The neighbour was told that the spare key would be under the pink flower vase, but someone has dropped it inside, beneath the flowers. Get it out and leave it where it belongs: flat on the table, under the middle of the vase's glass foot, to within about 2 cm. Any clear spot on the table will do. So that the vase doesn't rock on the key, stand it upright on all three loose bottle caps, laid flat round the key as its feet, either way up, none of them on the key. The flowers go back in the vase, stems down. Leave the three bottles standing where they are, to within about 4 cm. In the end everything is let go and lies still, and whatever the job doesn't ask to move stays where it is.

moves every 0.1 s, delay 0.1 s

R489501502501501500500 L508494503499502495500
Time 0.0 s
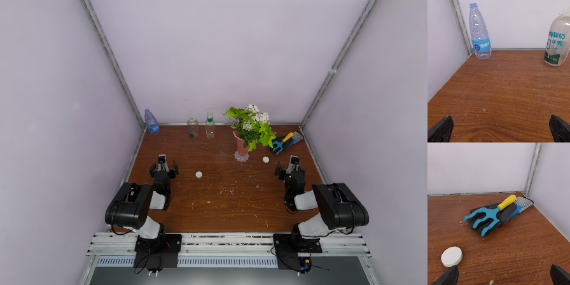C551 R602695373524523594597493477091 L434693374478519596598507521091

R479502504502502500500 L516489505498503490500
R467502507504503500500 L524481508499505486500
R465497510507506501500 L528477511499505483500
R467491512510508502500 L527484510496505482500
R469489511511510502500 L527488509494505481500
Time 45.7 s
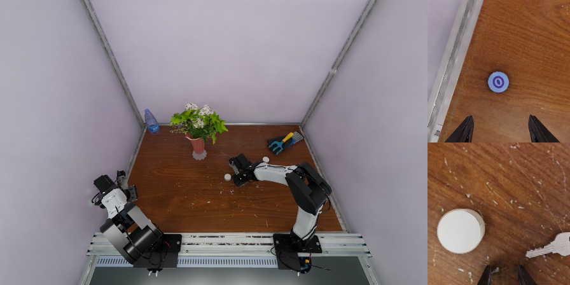C551 R534720361483594531584498554027 L396706334486589543595500531052

R497481499503499503500
R492475497504500504516
R487469496506500505516
R479456494508501508524
R472446492510501509516
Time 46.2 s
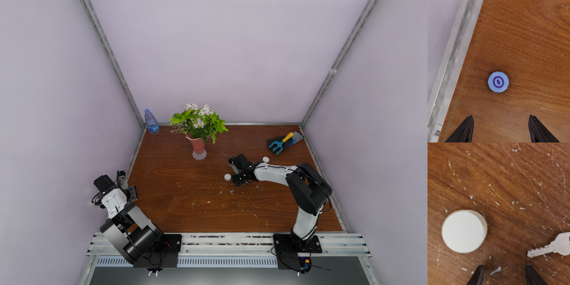C551 R533719361482593532584498554046 L396706334486589543595500531052

R474446493509502509508
R478450496508503508500
R488462499506503506500
R495471500505503504500
R498476500504502503500
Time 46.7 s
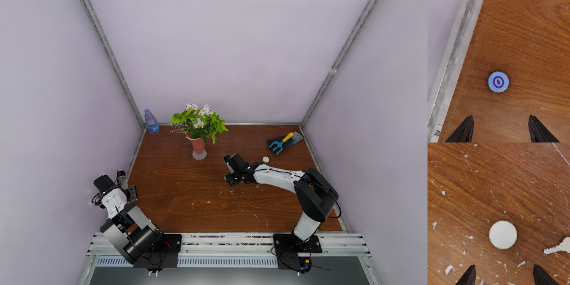C551 R525709359475589538584500554057 L396706334486589543595500531052

R498476500504502503500
R498476500504501503500
R497476500504501503500
R496478500504500503500
R497484501503500503500
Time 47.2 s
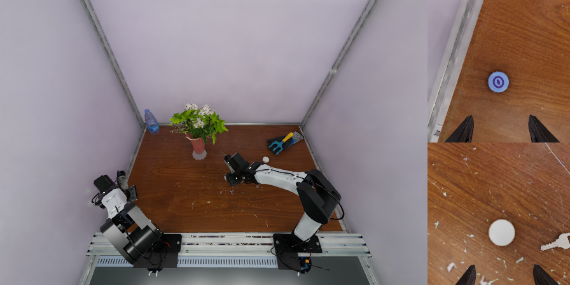C551 R525706358475588540585500552057 L396706334486589543595500531052

R499493501
hold
R501502500
hold
hold
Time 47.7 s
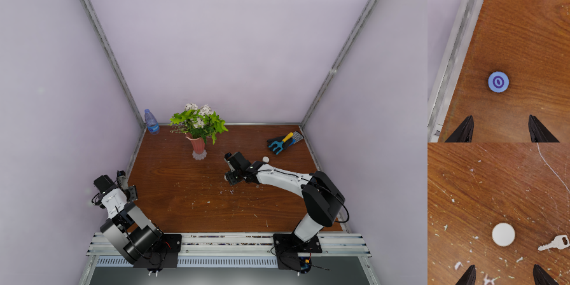C551 R524702358474587542585501553057 L396706334486589543595500531052

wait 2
R498510503499500499500
R497519506
R494531510498500498500
R493541514497500498500
R492542515498500498500
R491538516499500499500
R491526514
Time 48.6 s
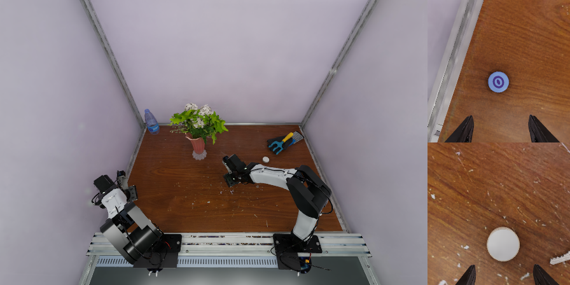C551 R523715361478590538586499552057 L396706334486589543595500531052

R491519512
R494515510
R495516508
R497514506
R498511504
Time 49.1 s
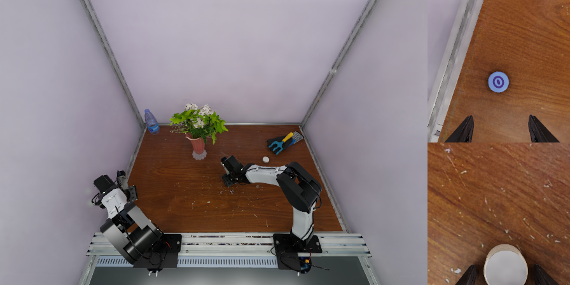C551 R521720364477589539586500551057 L396706334486589543595500531052

R499509502
R500510501
R500510501499499499471
R500510501499499499471
R501509500499499499484
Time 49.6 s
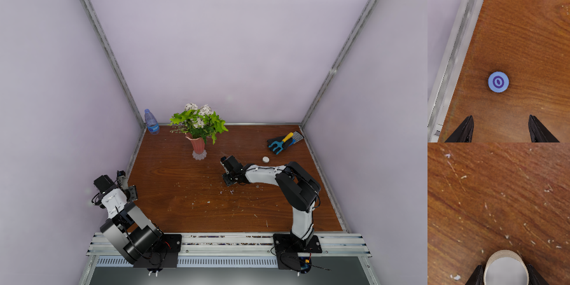C551 R520721365476588540586500551040 L396706334486589543595500531052

R503509497498499498491
R504509496498500498491
R504509496498500498491
R504509496497500498490
R504509496497500498490
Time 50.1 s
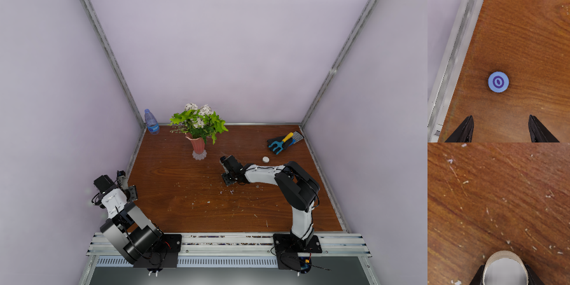C551 R520721366475588541586500552037 L396706334486589543595500531052

R504501496497500498490
R504493496497500498490
R506484497497500498490
R507475498
R513470501500498499490
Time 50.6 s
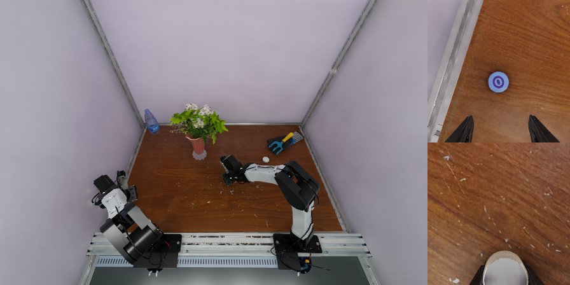C551 R521721366477589538586500552037 L396706334486589543595500531052

R517466504501497501490
R515467505502496502490
R511471503503496502490
R507478500502496502490
R505481498502496502490
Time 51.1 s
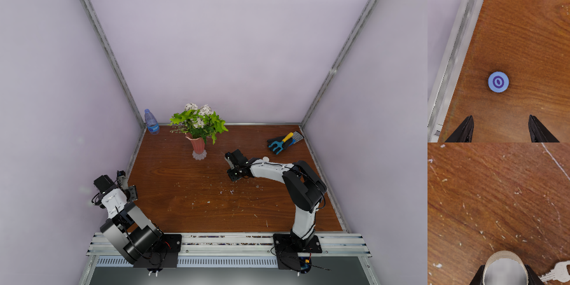C551 R528716368479590537585499552037 L396706334486589543595500531052

R505481498502497502490
R505480498502498502490
R504482497502498502490
R502483496502498502490
R500484496502499502490
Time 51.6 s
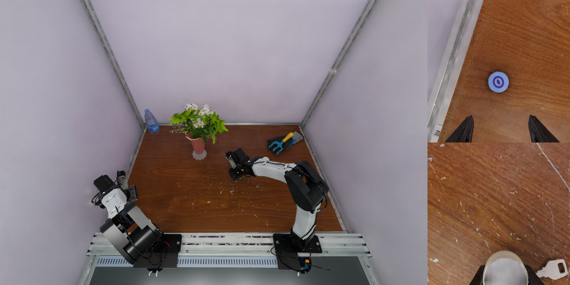C551 R529715369478591536584499554037 L396706334486589543595500531052

R500484496502499502490
R500484496502499502490
R500484496502499503490
R499486497502499503490
R499491498
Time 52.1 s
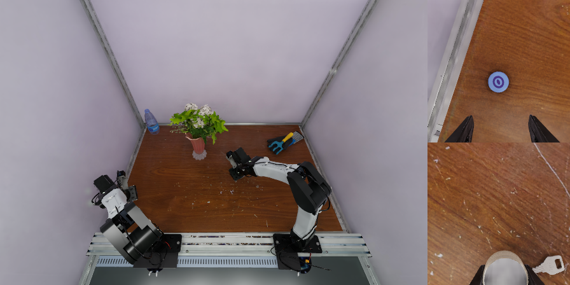C551 R529712368476590537583499555037 L396706334486589543595500531052

R500498499
R501503499
R501503499
R501502500
hold
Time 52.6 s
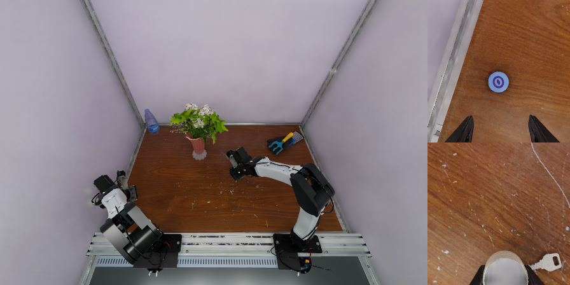C551 R529710367475589537583500556037 L396706334486589543595500531052

hold
R503506506 L498508505
R506511512 L496516510
R509518518 L493528516
R508525521 L491535519
R504526515 L490530519
R498521509 L489521516502499503500
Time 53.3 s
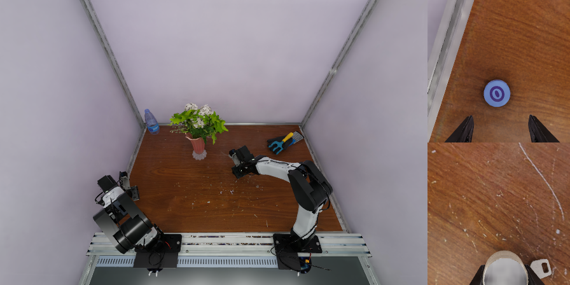C551 R533715372476590537584500554037 L395715337489590542595498531052

R494517505 L489514513502499504500
R494517504 L492512510501499504500
R496516503 L495510506
R497513502 L497507503
R496508502 L497505501
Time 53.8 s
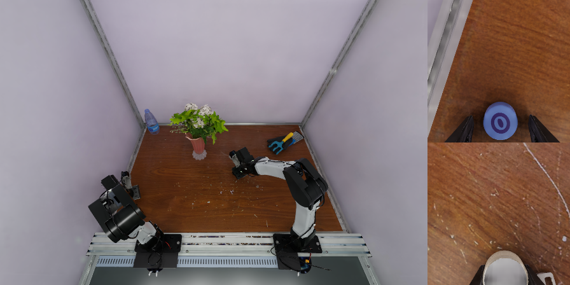C551 R533719373475589537584500555037 L393720341487589544595499531052

R496507502 L498505500
R497507502500500500514 L499506499499499500468
R498507501500500500512 L500505499499499500468
R498504501500500500508 L501503499499499500484
L501502499499500500492
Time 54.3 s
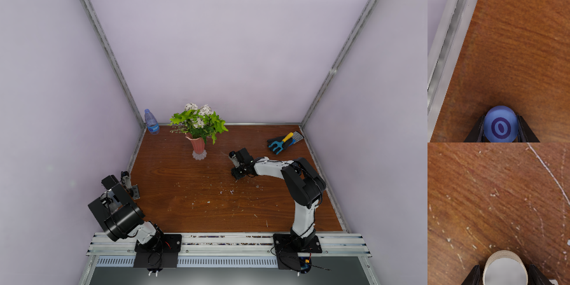C551 R533721374475589538584500555049 L392721342485588544595500532029

L501502498499500499492
L502502498499500499492
L502502498
L502502498
R500491499 L501491498
R500480499 L501479499
R500460499 L506461500499501499490
R499439500 L508444504500502501490
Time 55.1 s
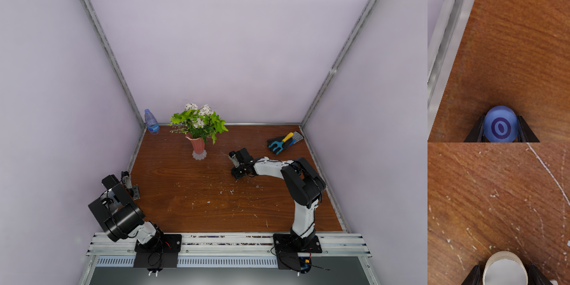C551 R533720374476590537584500555049 L393720341486590542595499532029

R506435504503500501500 L519448510502506502490
R515441505505500503500 L533464509501508501490
R522459501503500502500 L538484504499508498490
R533480502502499501505 L540492502499507498490
R540491504503498502505 L540495503500507499490
